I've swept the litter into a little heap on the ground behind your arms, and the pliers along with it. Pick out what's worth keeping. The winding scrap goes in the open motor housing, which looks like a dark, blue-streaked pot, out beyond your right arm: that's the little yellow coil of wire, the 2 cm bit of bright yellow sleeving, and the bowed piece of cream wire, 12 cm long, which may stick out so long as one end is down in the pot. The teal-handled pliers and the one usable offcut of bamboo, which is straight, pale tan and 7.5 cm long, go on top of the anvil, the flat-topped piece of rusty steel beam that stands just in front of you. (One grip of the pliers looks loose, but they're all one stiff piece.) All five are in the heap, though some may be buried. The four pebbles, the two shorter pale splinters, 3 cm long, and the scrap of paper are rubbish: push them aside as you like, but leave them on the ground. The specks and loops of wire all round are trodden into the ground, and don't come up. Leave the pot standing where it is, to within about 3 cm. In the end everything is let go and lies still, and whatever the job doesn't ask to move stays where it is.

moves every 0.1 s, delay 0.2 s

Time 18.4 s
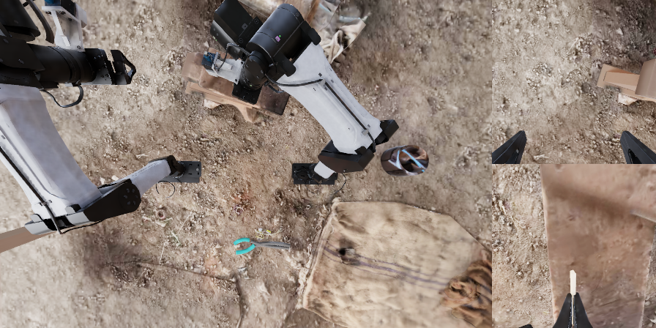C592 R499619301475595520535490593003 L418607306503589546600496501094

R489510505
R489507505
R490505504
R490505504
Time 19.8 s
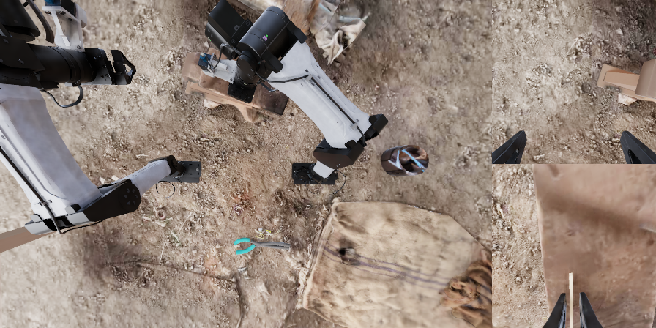C592 R496622302474595518534492594015 L418607306503589546600496501094

R502499499
R502499499
R502499499
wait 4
R503493498501500501500
R505486496502500502500
R509473493505500505500
R512460490507500508500
R515460478507500508500
R515469467506499506500
R513482462504499504500
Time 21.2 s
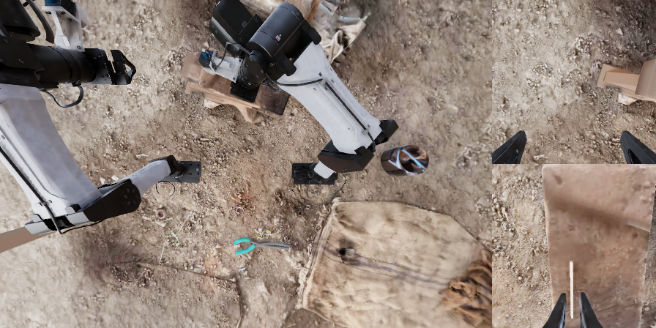C592 R499613300468592523535489593015 L418607306503589546600496501094

R508492460502498502500
R506496462
R505499464501500501500
R506500462501500500500
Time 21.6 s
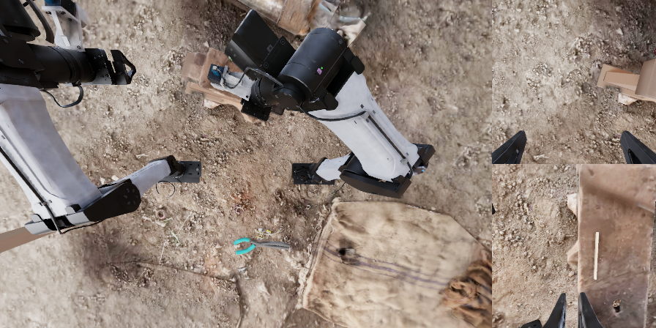C592 R503608287465591523532489594015 L418607306503589546600496501094

R507501462501500500500
R507503463501501500500
R508507463500501500508
R508510464500501499508
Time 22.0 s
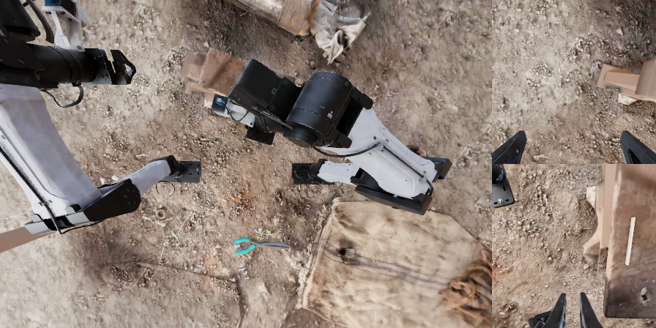C592 R505608272464591520528490595015 L418607306503589546600496501094

R507513465500501499505
R506514466500502499509
R506515466500502499509
R505514467500502499505
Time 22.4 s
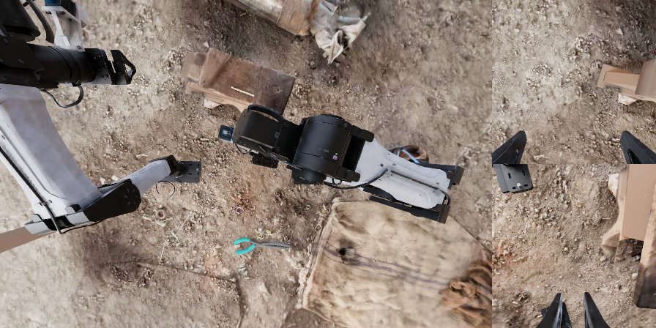C592 R508613256466593516525493597027 L418607306503589546600496501094

R505515467500502499509
R505515467500503498508
R506516467500503498500
R505516467501503499500
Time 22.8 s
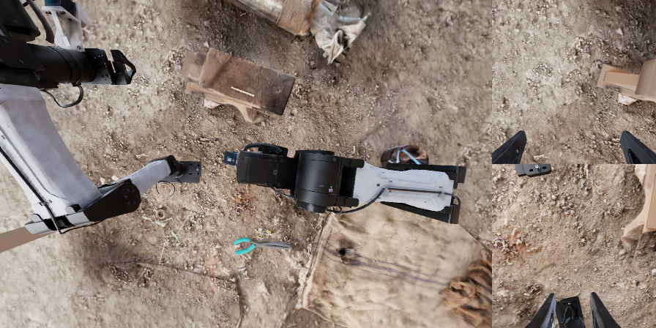C592 R510618243469594512522495598040 L418607306503589546600496501094

R506517467501503500500
R505516468501503501500
R505516467501503502500
R504516467501503503500
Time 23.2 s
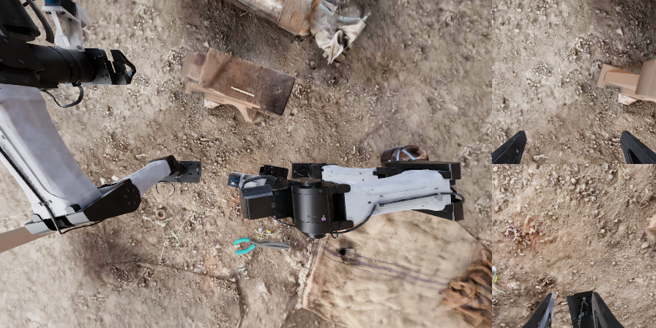C592 R513623231472595510519496598040 L418607306503589546600496501094

R503516467501503503500
R502516468500503504500
R501517467500504505500
R501518467500503505500
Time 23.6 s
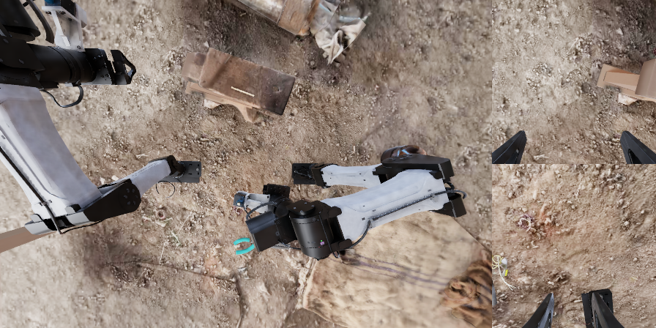C592 R516629216472596507516497599040 L418607306503589546600496501094

R501517466500503505500
R499518466500503505500
R499519466501503505500
R499522465501503504500
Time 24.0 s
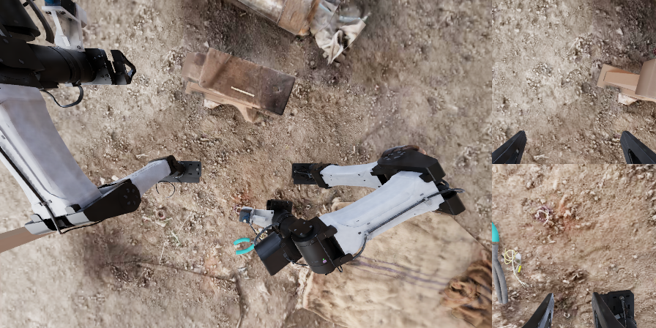C592 R519633205470595504514500599040 L418607306503589546600496501094

R499521464501503504500
R499521465501503505500
R499521464501502505500
R499521464501502505500
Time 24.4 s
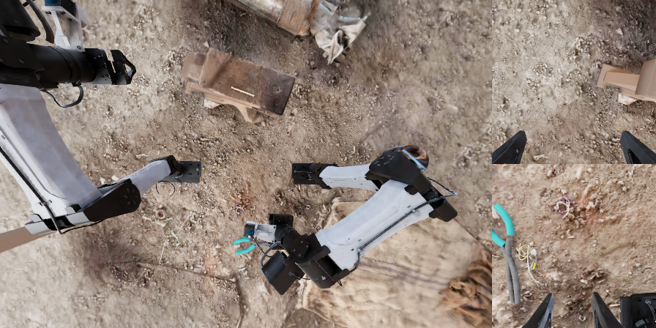C592 R521639192469595502513502599040 L418607306503589546600496501094

R499521464501502505500
R499521464501502505500
R498519463501502506500
R497518462500501506500
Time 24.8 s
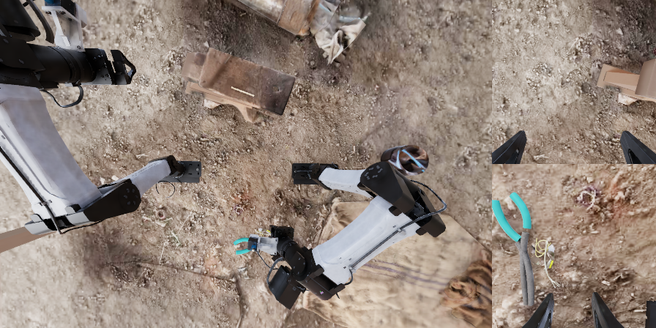C592 R523646179468595501511503599040 L418607306503589546600496501094

R496515459499501507500
R496514458499501507500
R497514458499501507500
R497519462499501507500
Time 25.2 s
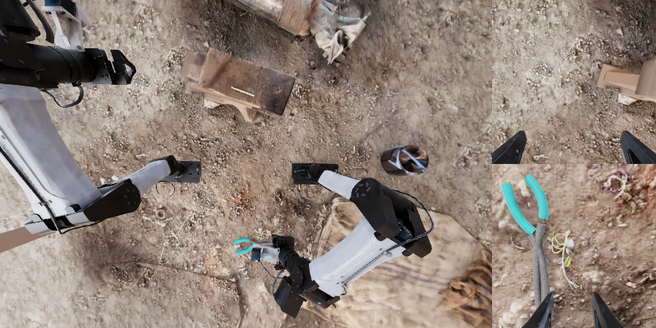C592 R526653165467594500509503600040 L418607306503589546600496501094

R496522468500502506500
R495522474500502506500
R494518478500502506500
R493516486500501506500
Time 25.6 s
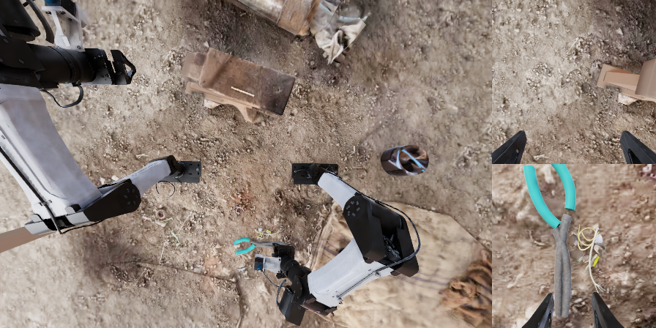C592 R528660154466594499508504600040 L418607306503589546600496501094

R492514491500501506500
R492514496501501505500
R494516500502501505500
R495518503503501504500
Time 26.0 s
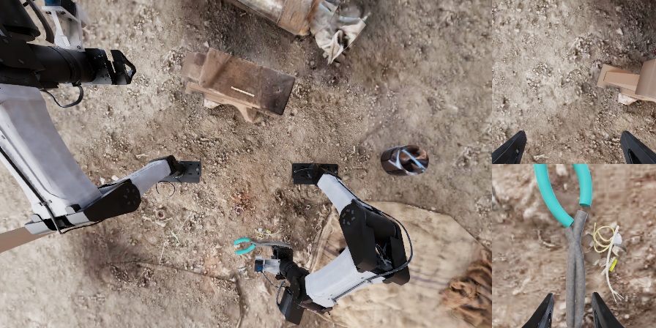C592 R528663150465593496509507599040 L418607306503589546600496501094

R496518505504501504500
R496517504504500504500
R496517504504500504500
R496514504504500503500
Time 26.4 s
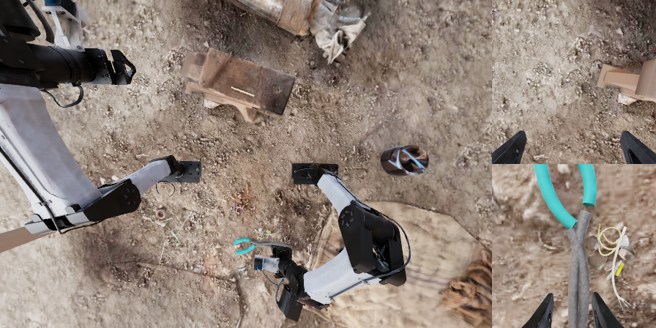C592 R527667150464593496509508599040 L418607306503589546600496501094

R496511504504500503500
R497509505504500503500
R497508505504500503500
R497508506505500503500
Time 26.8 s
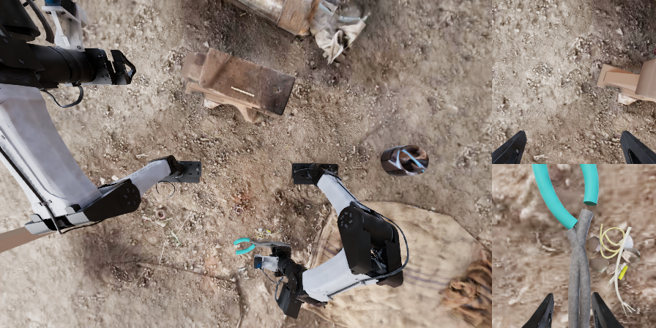C592 R527668149464593495509509599040 L418607306503589546600496501094

R498507506504500503500
R499505504503500502500
R499502502
hold
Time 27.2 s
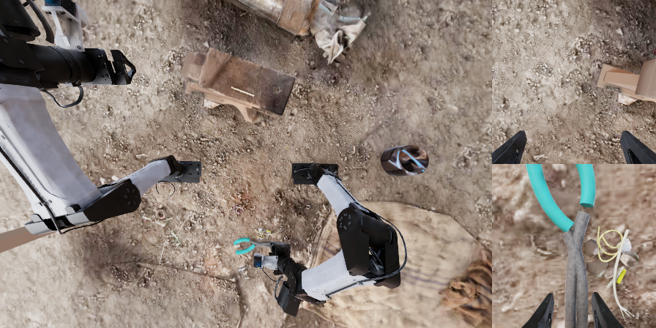C592 R527670151462592499509505599040 L418607306503589546600496501094

hold
hold
hold
R499505498501500499500
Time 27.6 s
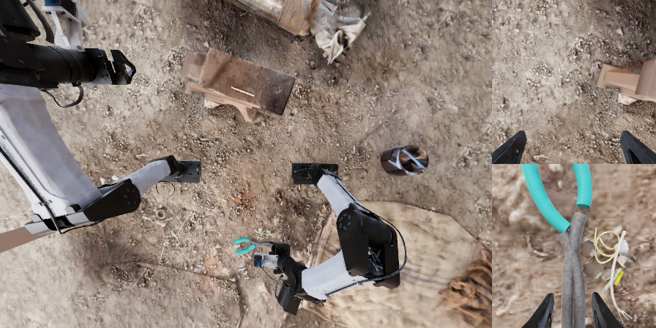C592 R526670151461592499509505599040 L418607306503589546600496501094

R498510498503500498500
R497512498503500498500
R498509497502500498500
R498506498
R498504497501500499500
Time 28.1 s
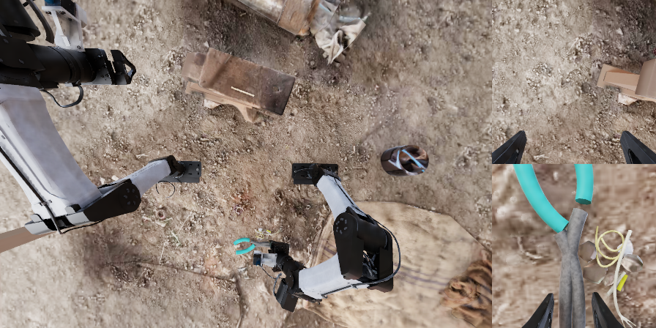C592 R526675151463593503509500600040 L418607306503589546600496501094

R498503496
R498504497
R499504498501500498500
R498503498
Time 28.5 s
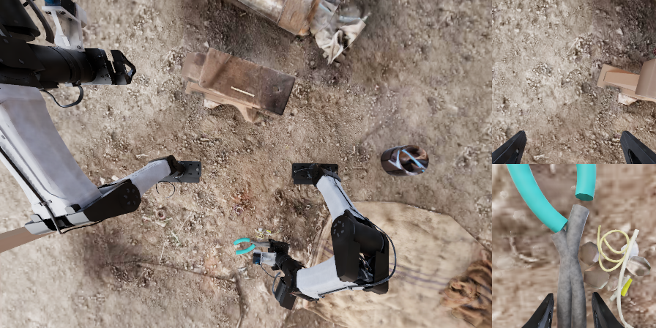C592 R526677151464593505509498600040 L418607306503589546600496501094

R498503498
R499503499
R500503500
R500503500
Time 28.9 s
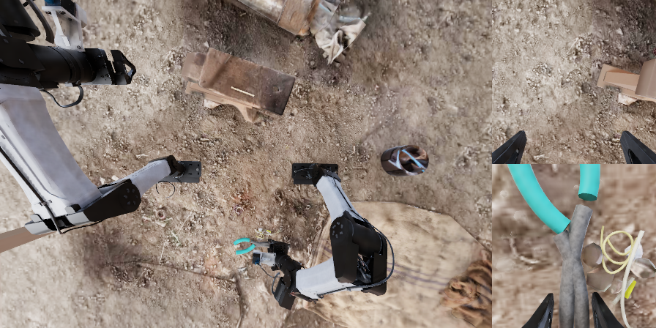C592 R526678150464593505509498600040 L418607306503589546600496501094

R500503500
R500503500
R500503500
R501503500
R502503500
R502503500
R502503500
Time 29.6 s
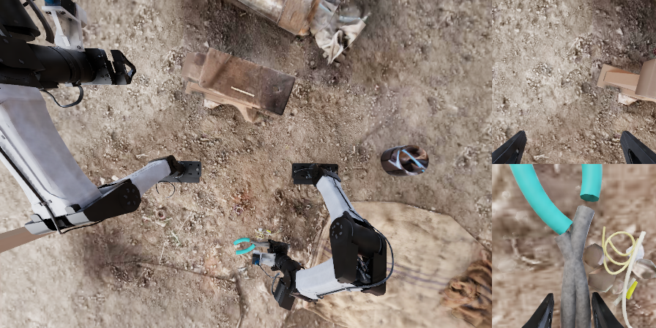C592 R526677150464593505509498600040 L418607306503589546600496501094

R502503500
R502503501
R502503500
R502502500500500499461
R502503500500500499461
R502502502501500499473
R502502502501500499473
R502502502501500499473
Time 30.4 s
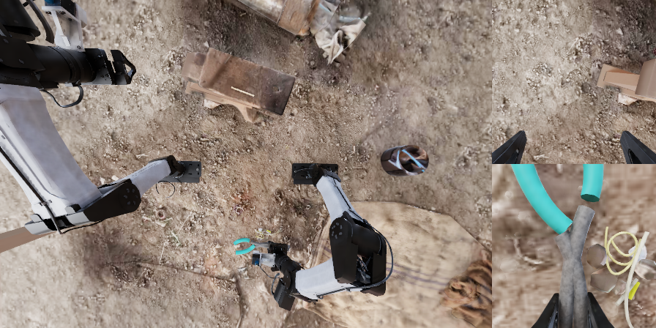C592 R526678150464593504509499600028 L418607306503589546600496501094

R502497502
R502492503
R502479505
R502465507
R503455515
R502447522
R499450518498501503490
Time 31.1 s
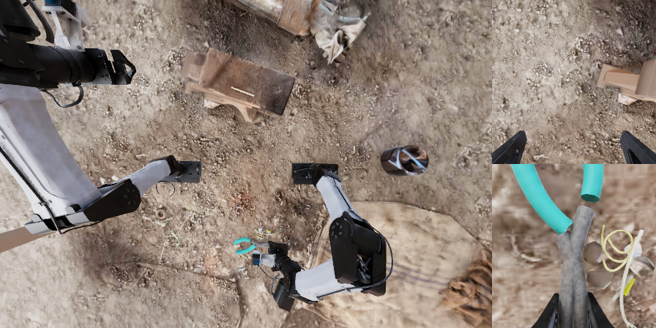C592 R527677151466594507508496600028 L418607306503589546600496501094

R496459512497501504490
R497472506498500504490
R497478503498500505490
R496478501497500505490
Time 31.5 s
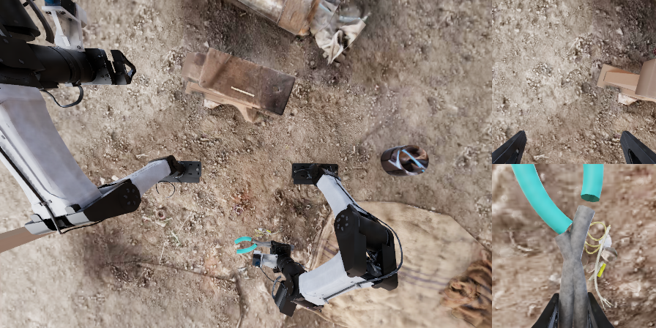C592 R528669155469595508509495599028 L418607306503589546600496501094

R495478500497500506490
R494479500497500506490
R494482500497500505490
R494489500499501504490
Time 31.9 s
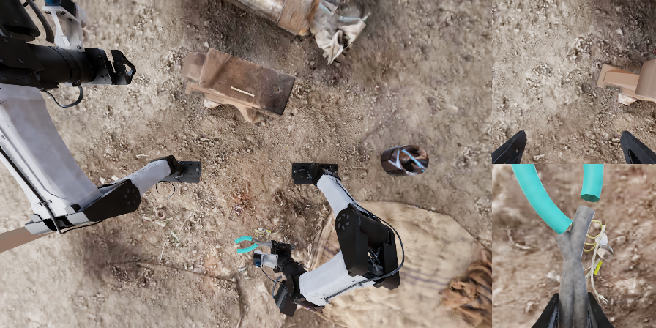C592 R528667156469595507509495600028 L418607306503589546600496501094

R496496500
R497499500
R497500498
R498500498
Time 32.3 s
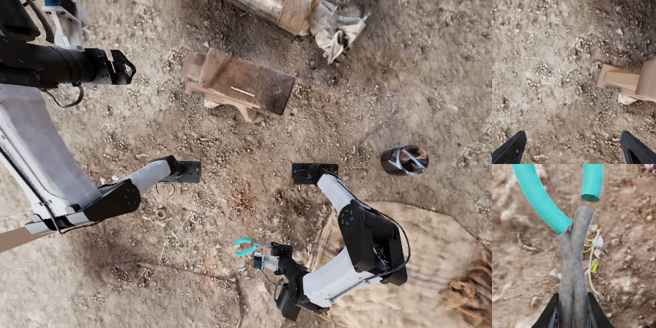C592 R527664156466594506509497600028 L418607306503589546600496501094

R499500497
R500501498
hold
R500502500
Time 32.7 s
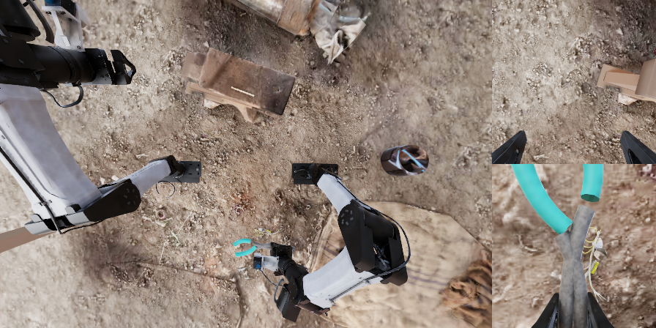C592 R527663156465594506509497600028 L418607306503589546600496501094

R500502500
R500502500
R500502499
R499496513
R498490527499501499490
R498485539499502498490
R498479545498502498490
R500477543498500497490
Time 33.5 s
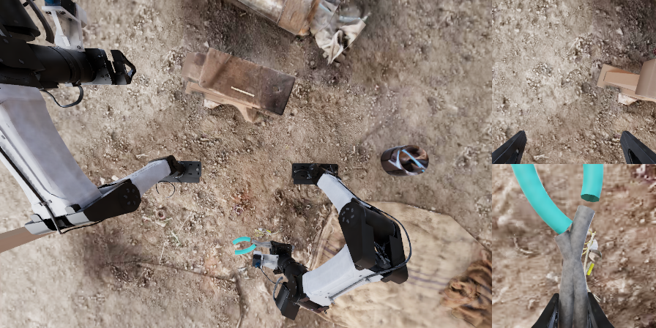C592 R525662162465594507512497599028 L418607306503589546600496501094

R504481543498499496490
R506484544499498495490
R507486544499498494490
R507486542499498494490
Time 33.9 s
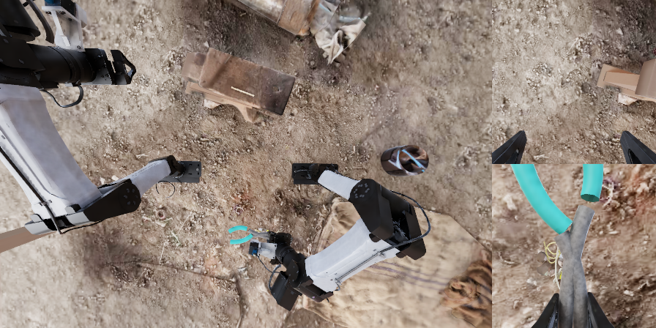C592 R522654174464593506516500599028 L418607306503589546600496501094

R507486542499498494490
R508487542499498494490
R509487541499497494490
R509487541500497495490
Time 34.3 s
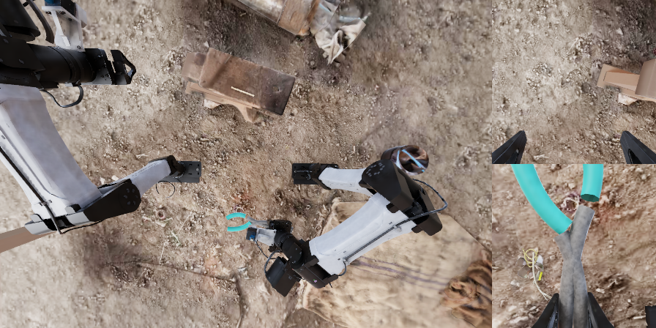C592 R521648188466594506520501598028 L418607306503589546600496501094

R509488539499497495490
R509488539499497495490
R508489538499496495490
R508488537499496495490
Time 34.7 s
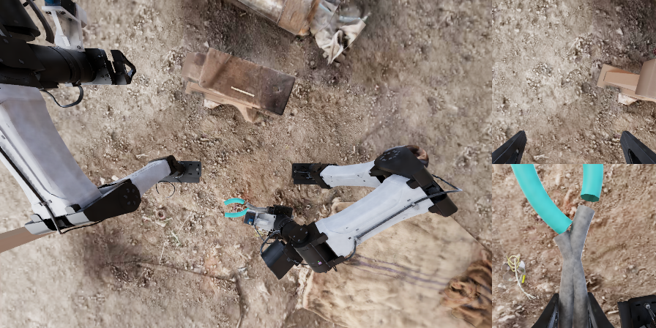C592 R520641202466594508524500597028 L418607306503589546600496501094

R507487535498495495490
R505484533498495497490
R503481532497495498490
R501480530497495500490
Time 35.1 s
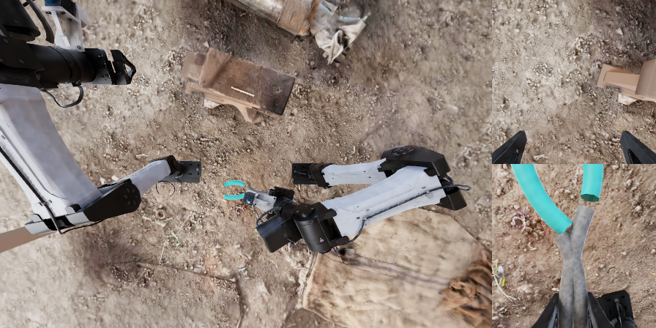C592 R520637219471595512528496596028 L418607306503589546600496501094

R501480531497495500490
R500481530497494500490
R500481530497494500490
R499481529497494501490
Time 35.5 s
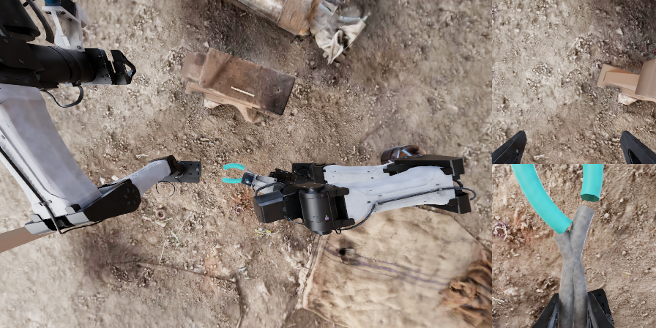C592 R520632232472595514531495595028 L418607306503589546600496501094

R497482529497494501490
R496484528497494501490
R494485528496494501490
R493485528496494502490
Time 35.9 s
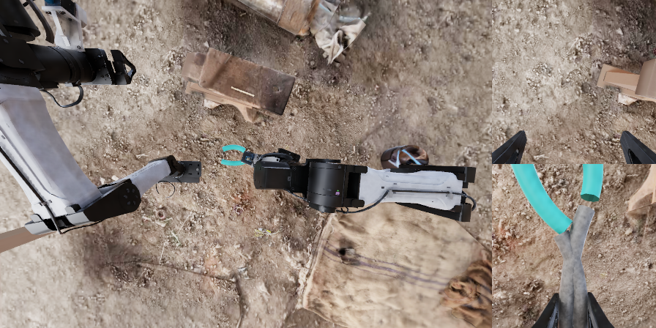C592 R520624248472595517535493593028 L418607306503589546600496501094

R492484528496494503490
R491484529497494504490
R490484529497494505490
R490484529497494505490
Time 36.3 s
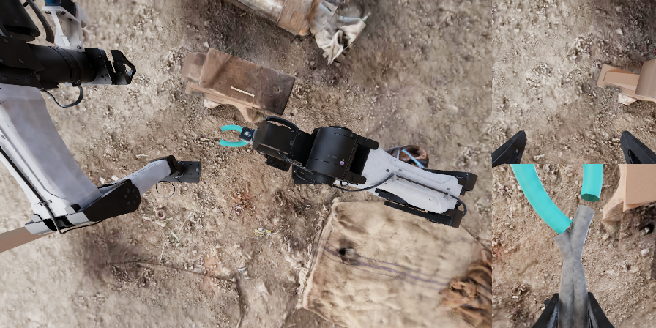C592 R519619261473594519538492592028 L418607306503589546600496501094

R489485530498494506490
R488485531498494506490
R487486531498494507490
R486490533498495507490
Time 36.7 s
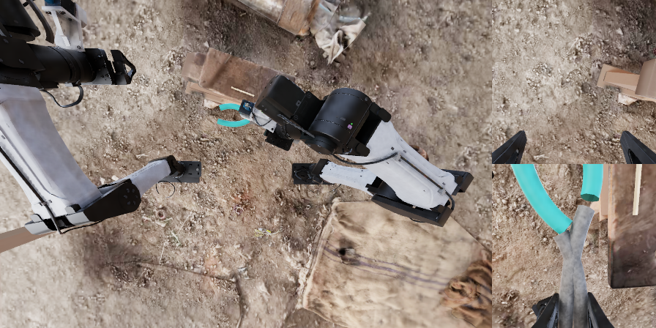C592 R519615273473594521540491591028 L418607306503589546600496501094

R486495533498495507490
R485498534498495507490
R484498536498494507490
R482498538499494507490
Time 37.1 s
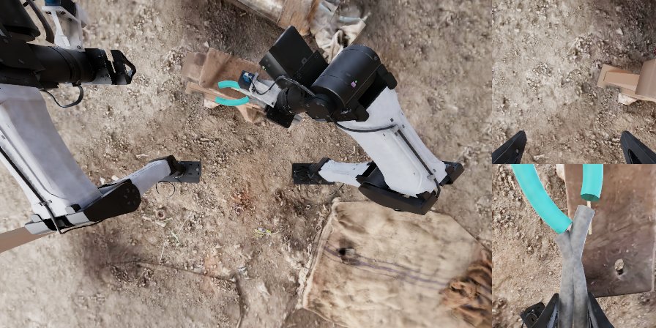C592 R519613289473593523542490590028 L418607306503589546600496501094

R482498538500494506490
R481504532499494506490
R481509525499494506490
R482511518498494506490
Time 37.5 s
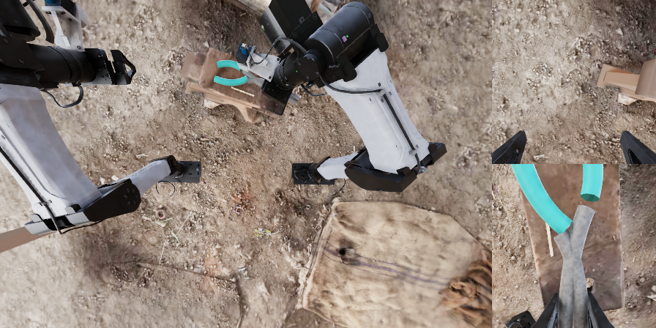C592 R517613303474593525542488590028 L418607306503589546600496501094

R481512512498494506490
R480511508499495507490
R480509505499495508490
R482510503498496508490
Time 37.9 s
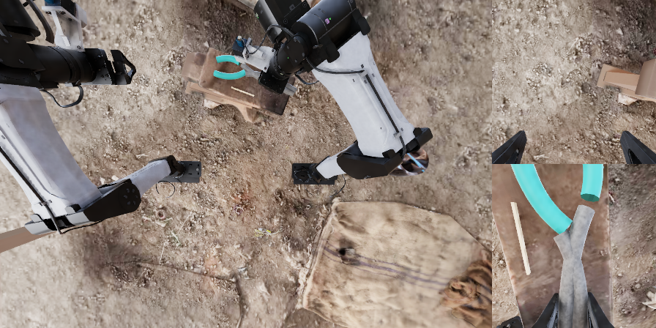C592 R516618307475594523541488591028 L418607306503589546600496501094

R484508500498496507490
R484509500497496507490
R484510500497496507490
R485512500497496506490
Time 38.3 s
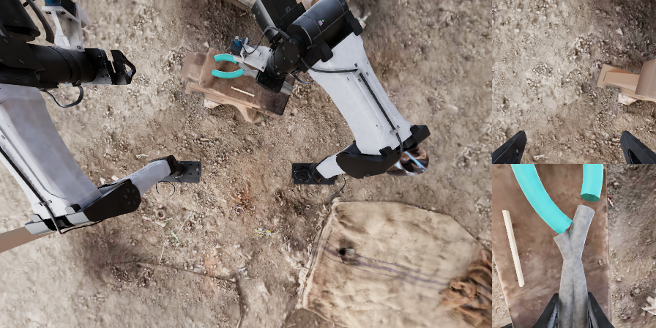C592 R515620309474593524541487591028 L418607306503589546600496501094

R485513499496496506490
R486513498496496505490
R487511497496496505490
R488511496496496505490
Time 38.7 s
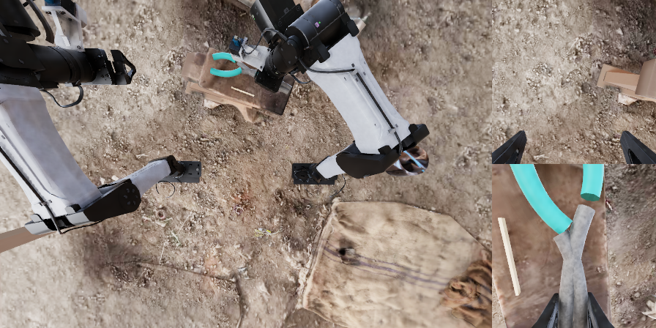C592 R513621310473593525541487590028 L418607306503589546600496501094

R489510495495496505490
R490509495495496504490
R491508494495496504490
R490508494495496504490
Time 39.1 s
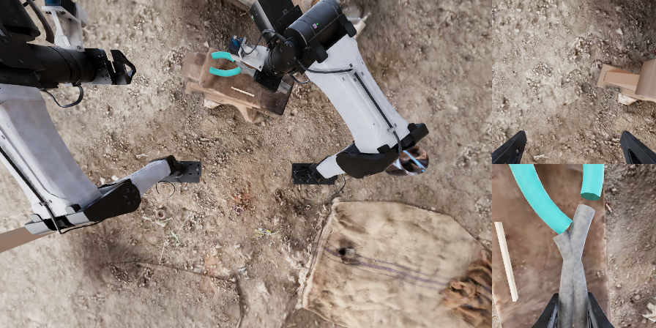C592 R513621311472593526541487590028 L418607306503589546600496501094

R491508494495496504514
R493506494496497503513
R495505495497498502511
R497502498
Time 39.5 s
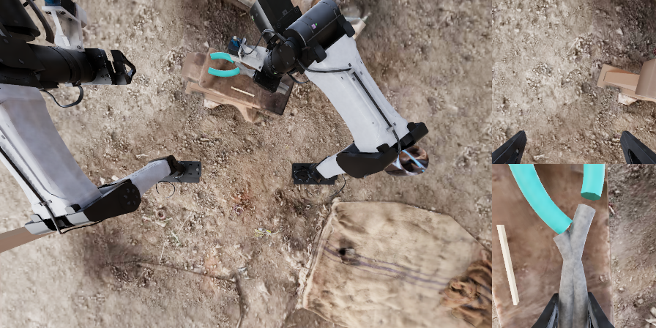C592 R512623310469592523539491592040 L418607306503589546600496501094

R499502499
R500502499
R501502499
R501502500
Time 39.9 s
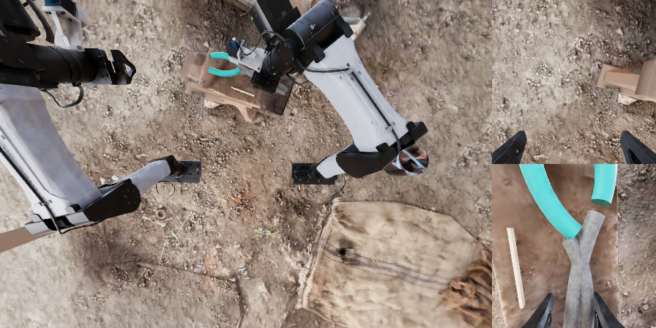C592 R511623310467592522538492592040 L418607306503589546600496501094

R501502500
R501502500
R501502499
R501502500
R501502500
R501502500
R501502500
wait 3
R501502500
R503495498
R505489496
R508475492501500500500
R511462488503499502500
R512459477504498503500
R513462465504497504500
R513464458504496504500
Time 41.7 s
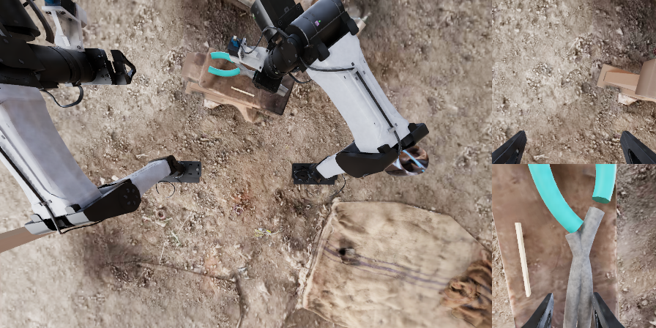C592 R512619308468592521538492592040 L418607306503589546600496501094

R513470453503495504500
R511478454502496504500
R510485454501496503500
R509488454500497503500
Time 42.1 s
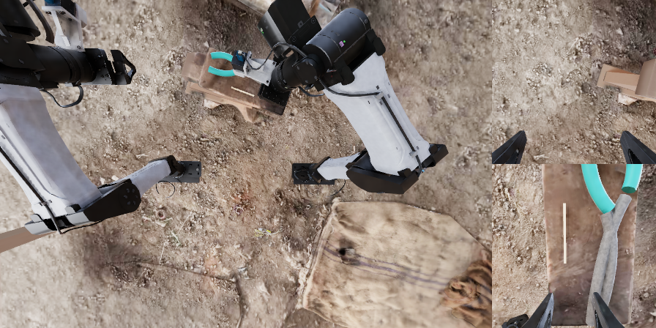C592 R515613294465592519532492595040 L418607306503589546600496501094

R509488455500497503500
R510489456500498503500
R510493457499498503492
R511498458499498503492
